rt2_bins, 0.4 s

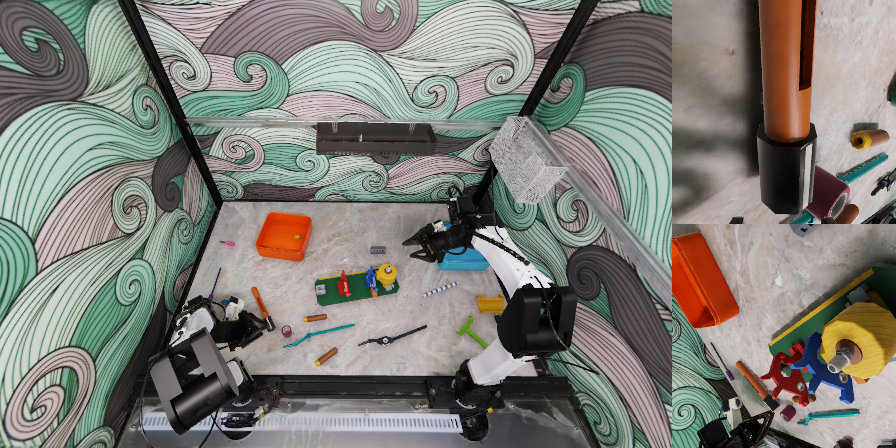R 353 -174 197, 23 67 -70, -48 -55 -68, 44. L 158 275 41, 30 -62 -72, 41 -60 69, 36. Camera -135 54 887, 65 0 -76, 1 -100 1

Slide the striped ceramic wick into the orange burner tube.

0 128 128 128 128 128 128 137 130 122 122 128 129 128 160
